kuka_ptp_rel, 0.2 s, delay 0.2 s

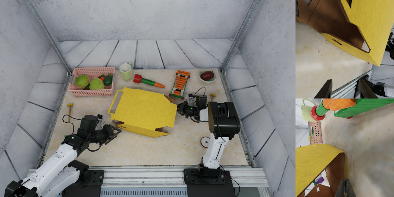R joints -2 113 43 24 -52 45, 395 -189 39, 47 76 -44, -12 -44 -89, 2. L joints -22 49 24 -22 29 -57, 196 137 117, 37 -67 -65, 23 -61 76, 41. Camera -140 -36 950, 55 1 -83, 0 -100 -2

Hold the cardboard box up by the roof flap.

R: GRIP(0.0)
L: PTP_REL {A1 4.17, A2 0.72, A3 -2.93, A4 7.04, A5 3.53, A6 0.07}
L: GRIP(40.0)
